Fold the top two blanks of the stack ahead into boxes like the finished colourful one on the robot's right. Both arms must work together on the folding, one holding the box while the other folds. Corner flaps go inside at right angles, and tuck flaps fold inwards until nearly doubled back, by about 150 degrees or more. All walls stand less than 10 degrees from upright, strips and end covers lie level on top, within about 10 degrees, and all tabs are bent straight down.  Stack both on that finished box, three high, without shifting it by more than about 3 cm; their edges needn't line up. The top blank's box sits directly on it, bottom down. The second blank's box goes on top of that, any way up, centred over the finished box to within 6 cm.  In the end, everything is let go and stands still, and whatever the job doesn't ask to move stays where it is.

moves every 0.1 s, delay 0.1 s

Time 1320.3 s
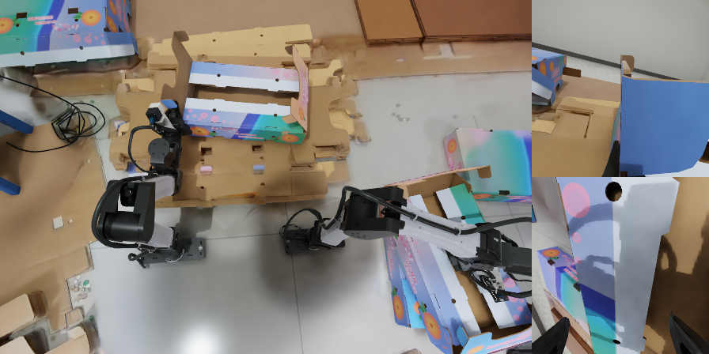C569 R653709274556581515421558481089 L438697384502485599597475494003

R505495505 L499498502
R504495505 L499498502
R504495505 L499498502
R503496504 L500498502
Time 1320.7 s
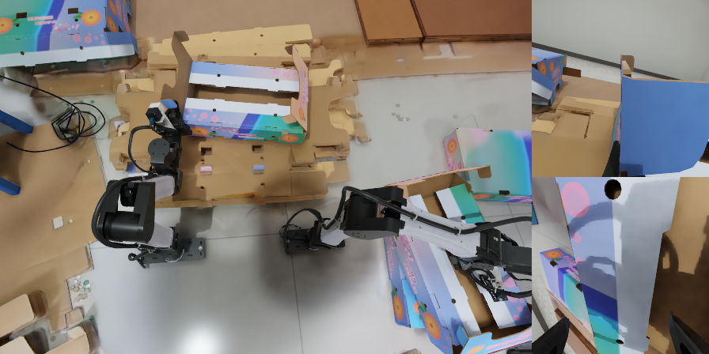C569 R653708274557581515421559483089 L438697384502485599597475494003

R502497502 L500498502
R501498500 L500498502
L499498502
L499498502
L499498502
L500498502
L500498502
R504503501 L500498502
R507507502 L499498502
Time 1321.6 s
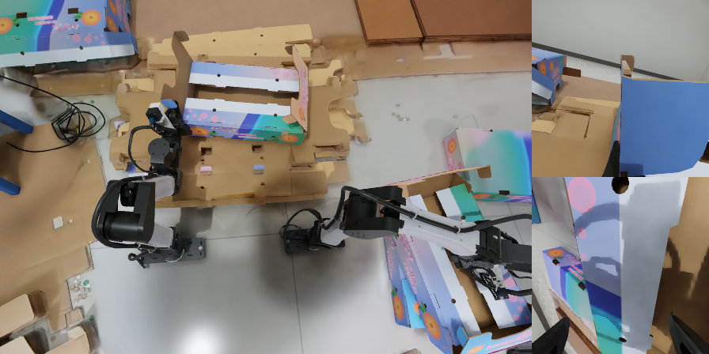C569 R654708275558580515422560483089 L438697384502485599597475494003

R509511504 L499498502
R509517504 L499498502
R509522503500501504500 L500498502
R510527503501501505500 L500498502
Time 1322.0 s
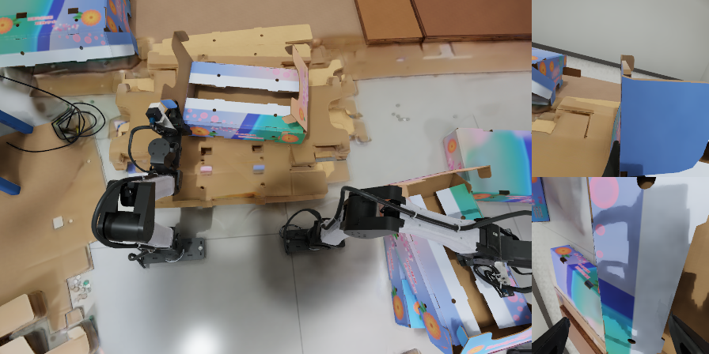C569 R657706277562577515425564482089 L438697384502485599597475494003

R510530502501501506500 L500498502
R510530502501501506500 L500498502
R510525501501501504500 L499498502
R510521501501501503500 L499498502
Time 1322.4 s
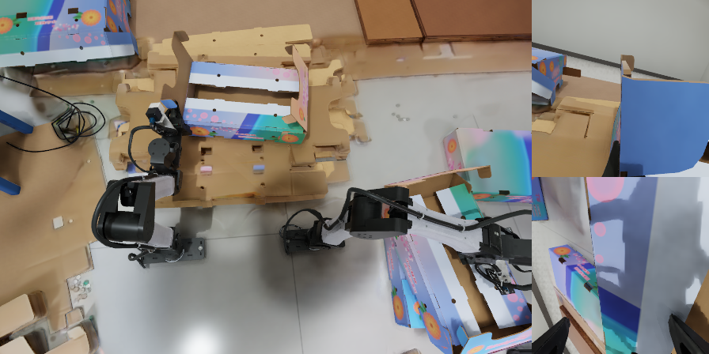C569 R661709278562577516425564482089 L438697384502485599597475494003

R507515500501501502500 L500498502
R504511500501501501500 L500498502
R503505500502501499500 L500498502
R502502500503501497500 L499498502
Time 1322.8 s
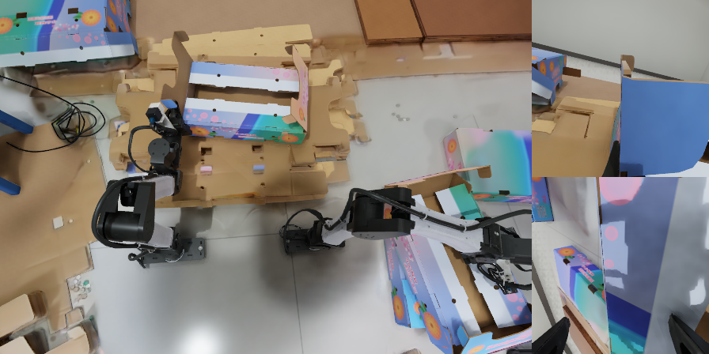C569 R663709278564575516427566482089 L438697384502485599597475494003

R501498500502501497500 L499498502
R499493500502500497500 L499498502
R499490500502500496500 L500498502
R499489500502500496500 L500498502
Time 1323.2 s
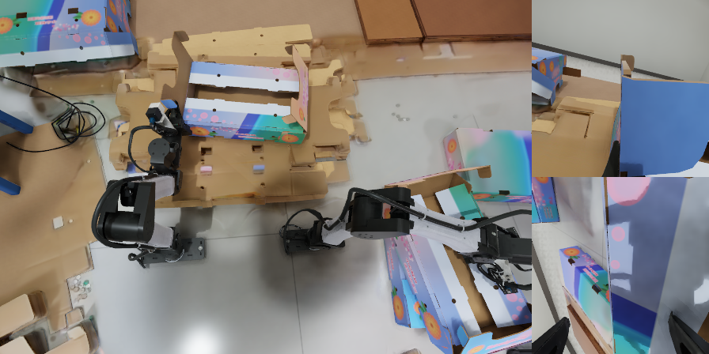C569 R664708279568572516430569483089 L438697384502485599597475494003

R499491500503500497500 L500498502
R499493500503500498500 L499498502
R500493499502500498500 L499498502
R500492498502501497500 L499498502
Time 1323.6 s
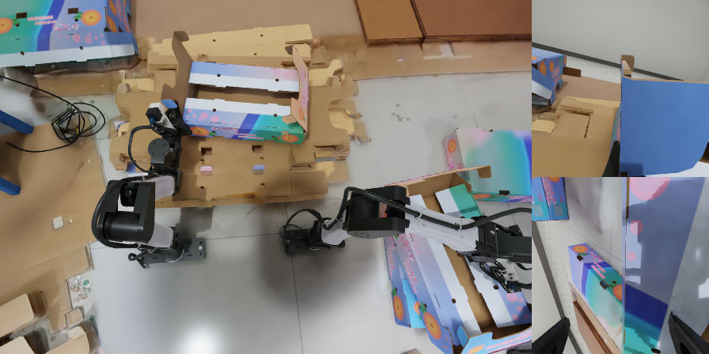C569 R664705279570569518433572484089 L438697384502485599597475494003

R501490498502501497500 L500498502
R500490498502501497500 L500498502
R501491498502501497500 L500498502
R501491497501500497500 L500498502
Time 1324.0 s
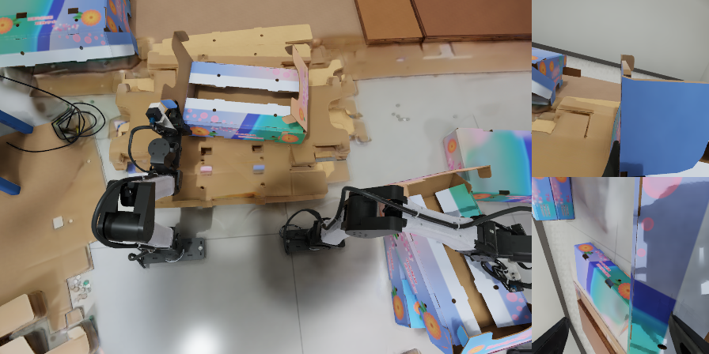C569 R665702280573566518436575485089 L438697384502485599597475494003

R500494497 L500498502
R500496496 L499498502
R500497496 L499498502
R500497496 L499498502
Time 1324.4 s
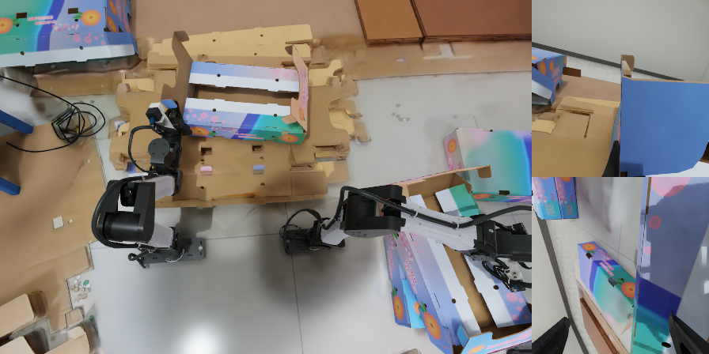C569 R665701280574565519437576485089 L438697384502485599597475494003

R500497496 L499498502
R500498496 L500498502
R501497496 L500498502
R501497498 L499498502
R501498499 L499498502
R501498500 L500498502
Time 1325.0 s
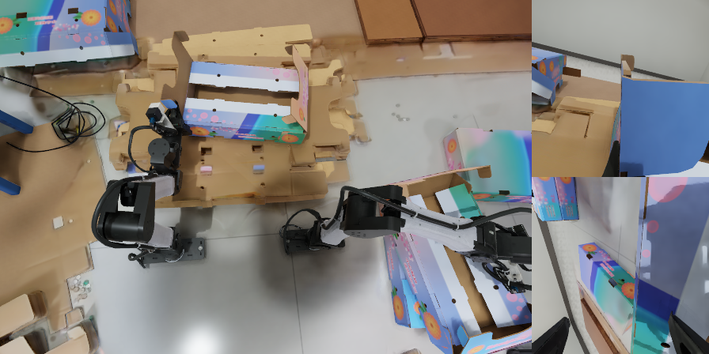C569 R665700279574565519437576486089 L438697384502485599597475494003

R501498499 L500498502
R501498499 L499498502
R501498500 L499498502
R501498500 L500498502
R501498500 L500498502
L500498502
L500498502
L499498502
L499498502
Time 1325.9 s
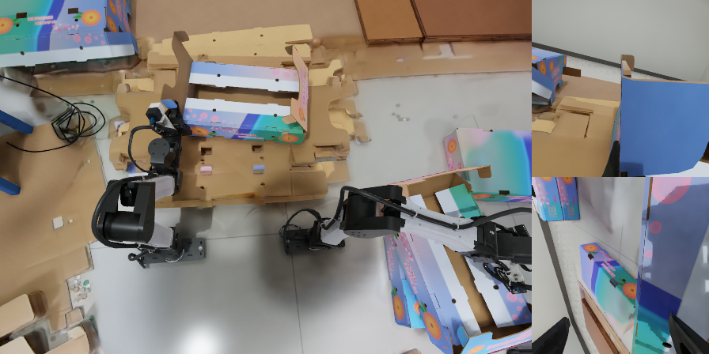C569 R665700279574564519437577486089 L438697384502485599597475494003

R491503498499500504500 L499498502
R483506496498500509500 L500498502
R485504496498501507500 L500498502
R488502494497501505500 L500498502
R487504494497501506500 L499498502
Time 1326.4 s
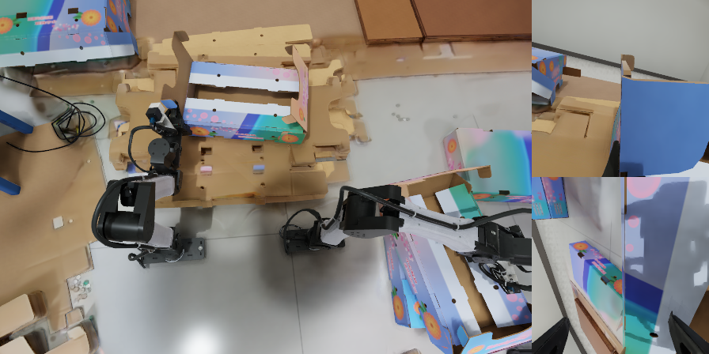C569 R661702279569570520432571485089 L438697384502485599597475494003

R485507493497501508500 L499498502
R491505494497501505500 L499498502
R494505494497501504500 L500498502
R494507495497501504500 L500498502
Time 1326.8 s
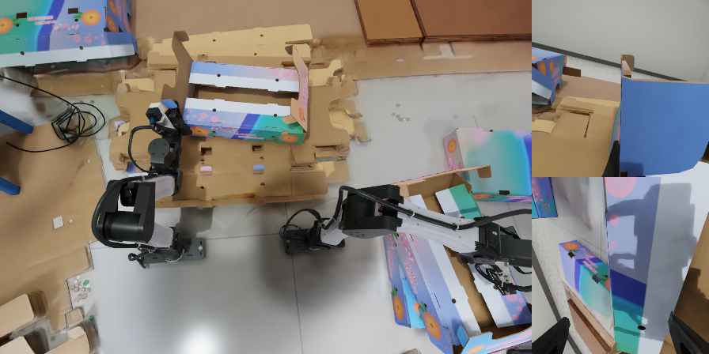C569 R658703278564574519427567484089 L438697384502485599597475494003

R493509494497501505500 L500498502
R494511494497501505500 L499498502
R494512494497501506500 L499498502
R494512494498502506500 L499498502
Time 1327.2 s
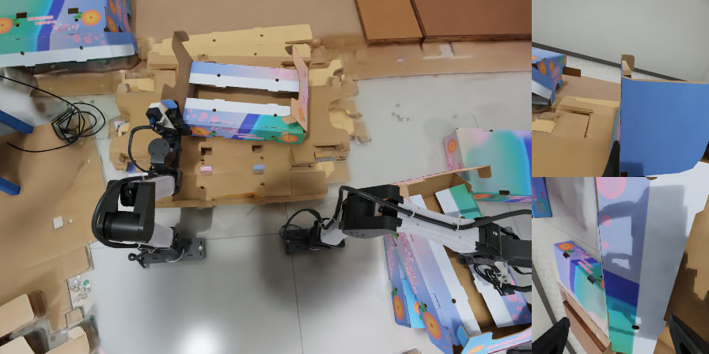C569 R656704278562577518425564482089 L438697384502485599597475494003

R496511495498502505500 L500498502
R498510495499502504500 L500498502
R498509496499501504500 L500498502
R498509496499501503500 L499498502
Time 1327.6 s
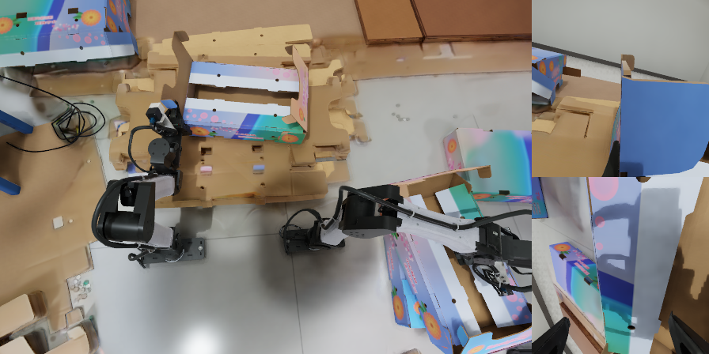C569 R655705277560578517424563482089 L438697384502485599597475494003

R499509496499501503500 L499498502
R499510496499501503500 L499498502
R499509497499501503500 L500498502
R499509498500501503500 L499498502
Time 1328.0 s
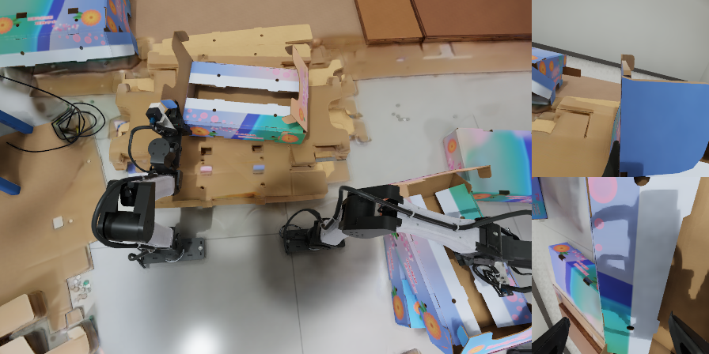C569 R655705277560578516424562481089 L438697384502485599597475494003

R499508499 L499498502
R499506500 L499498502
R499504500 L500498502
R499502500 L500498502
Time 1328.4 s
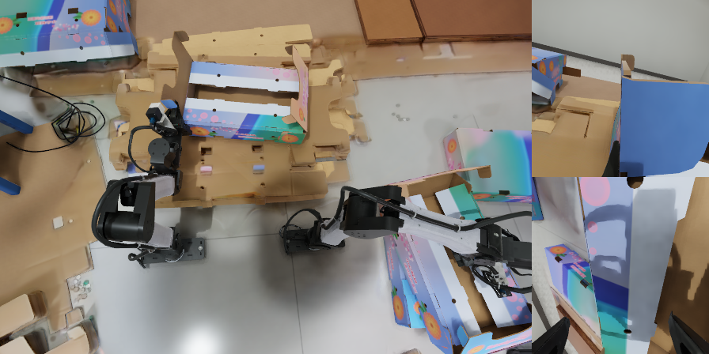C569 R655706276559579516423561482089 L438697384502485599597475494003

R500502500 L500497502
R500502501 L499498502
L499498502
L499498502
L500497502
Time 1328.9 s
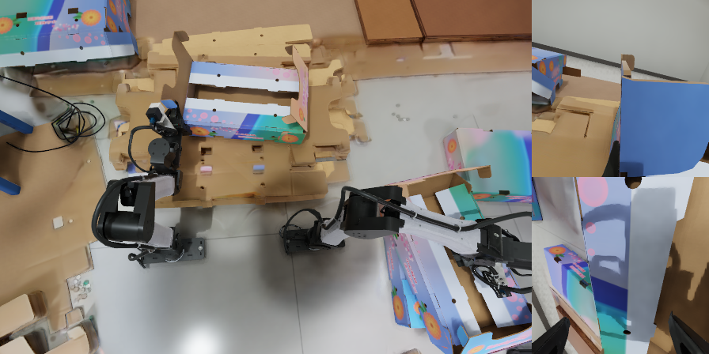C569 R655707276558580516423561482089 L438697384502485599597475494003

R490485500500499500496 L500497502
R481469499499498499500 L499498502
R483456506495492494491 L499497502
R489446515490486486493 L499498502
R492451524487481484492 L499497502
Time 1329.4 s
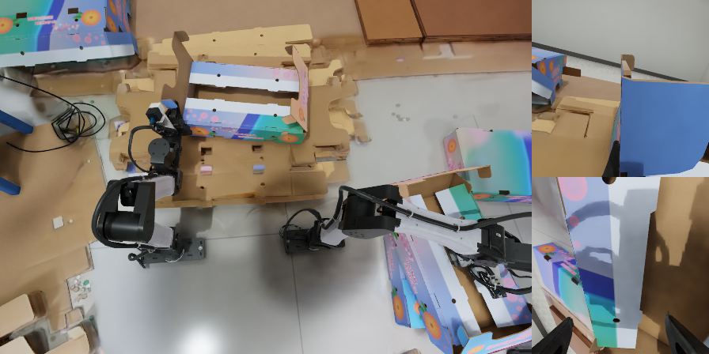C569 R649704276554583516420556480081 L438697384502485599597475494003

R493461530486478485495 L499497502
R495470532486477487493 L500497502
R494474531485477488495 L500497502
R494476531485477487493 L500497502
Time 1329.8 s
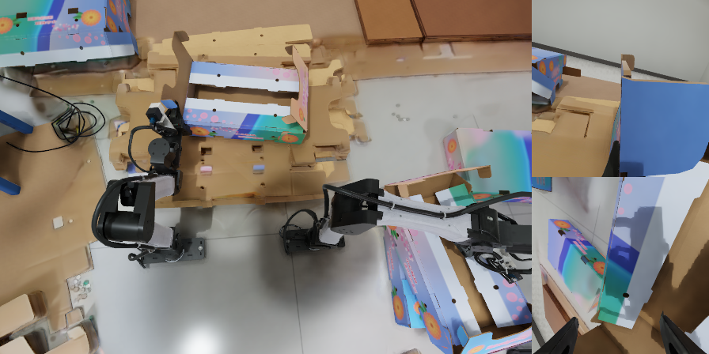C569 R647695285560578519433561458071 L438697384502485599597475494003

R493476531485477487495 L499497502
R493477530485477487493 L499497502
R492480530485477488495 L499497502
R493480530485478488493 L499497502
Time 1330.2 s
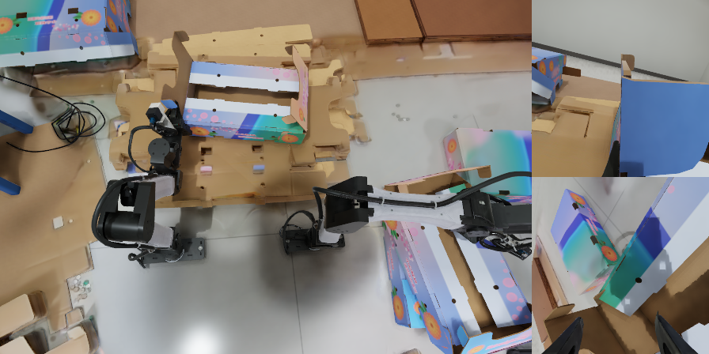C569 R646690294562575523451560437062 L438697384502485599597475494003

R493479530485478487495 L499497502
R493480530486478487493 L500497502
R493479529486478486495 L500497502
R493481529486477486493 L499497502
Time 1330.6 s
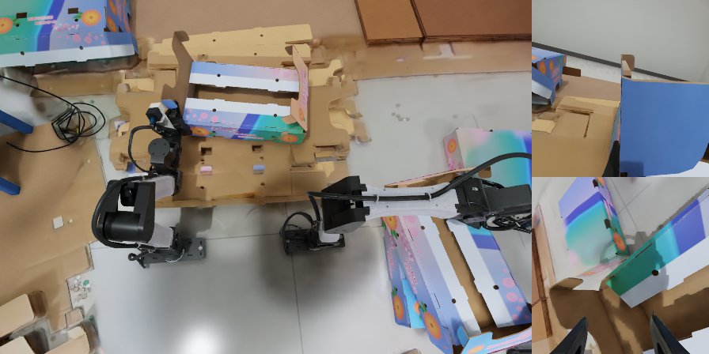C569 R644687304562573528472554421054 L438697384502485599597475494003

R492483529486477486495 L499497502
R494486520490484488500 L499497502
R494488519490485489495 L500497502
R493492518491486491495 L500497502
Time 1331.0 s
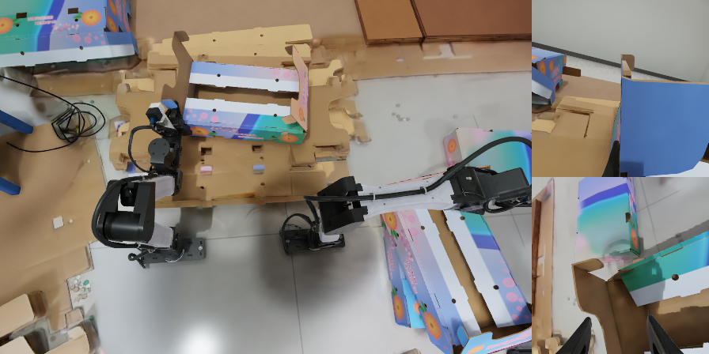C569 R643685312563571532494546411047 L438697384502485599597475494003

R493493519491486491500 L499497502
R494493513494490492500 L499497502
R494493511495491493495 L499497502
R494493511495492493495 L499497502
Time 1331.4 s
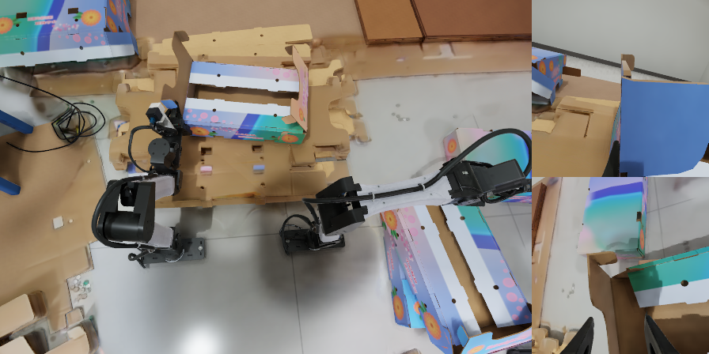C569 R642685316563570534506539408042 L438697384502485599597475494003

R494493513495491493500 L499497502
R494493512495491493500 L500497502
R494493511496491494500 L500497502
R494493512496492494500 L499497502
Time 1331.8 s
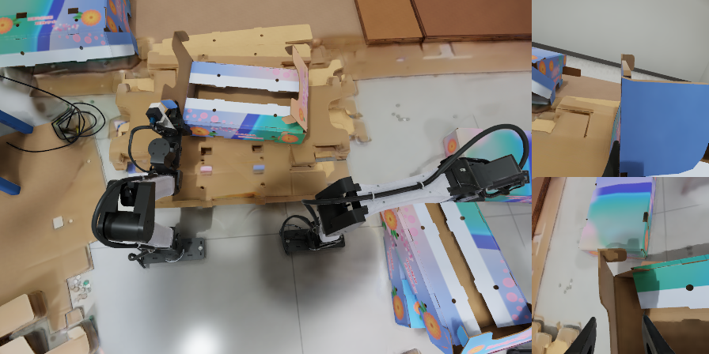C569 R642685319562570536514535407039 L438697384502485599597475494003

R494493510497493494500 L499497502
R495493507498495495500 L499497502
R496493504499497496500 L499497502
R496492503500498496500 L499497502
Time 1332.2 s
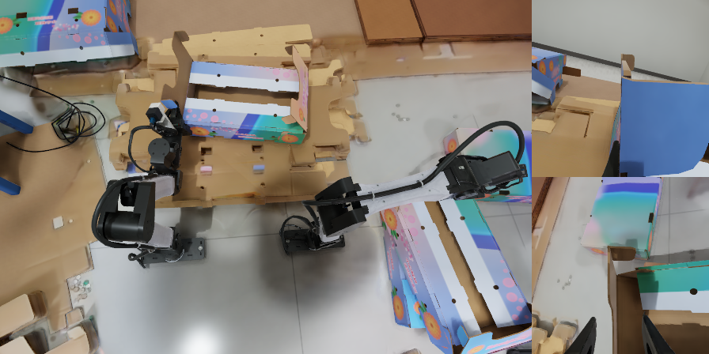C569 R641685321562570537519532407039 L438697384502485599597475494003

R496492504500498496500 L499497502
R495492504500498496500 L499497502
R496493503500498497500 L500497502
R497496501 L500497502
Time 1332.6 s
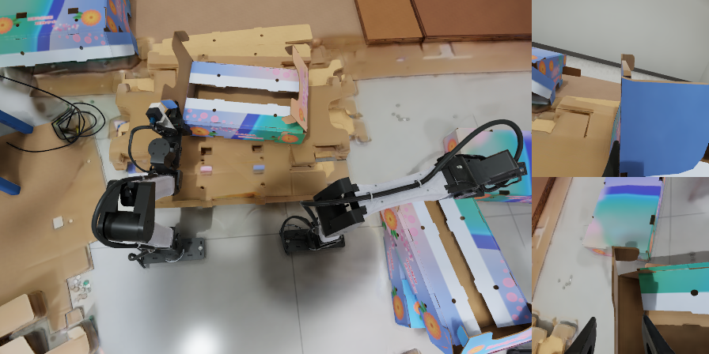C569 R641684321563568537521531407039 L438697384502485599597475494003

L499497502
L499497502
L499497502
L500497502
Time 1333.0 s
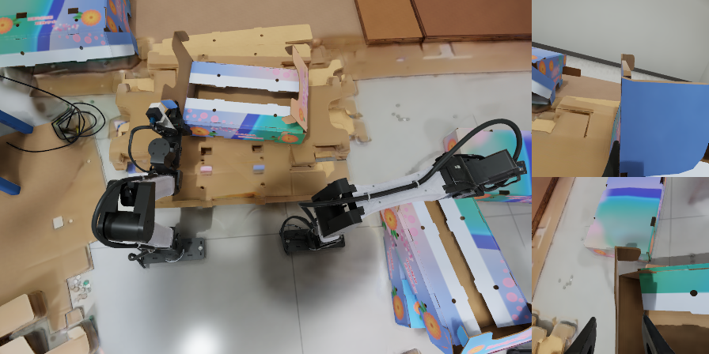C569 R640683321563568537522531407039 L438698384502485599597475494003

L500497502
L499497502
R506504504 L499497502
R511508508 L499497502
R514514510500500501495 L499497502
R517521510499501503495 L499497502
R518526509499502505494 L499497502
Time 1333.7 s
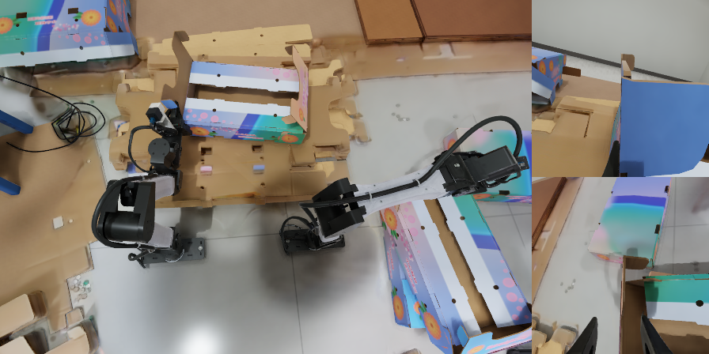C569 R643683324566565539525530408036 L438698384502485599597475494003

R518526509499502505500 L500497502
R518525508500502504493 L500497502
R518525508500502504495 L499497502
R512522505500502504500 L499497502
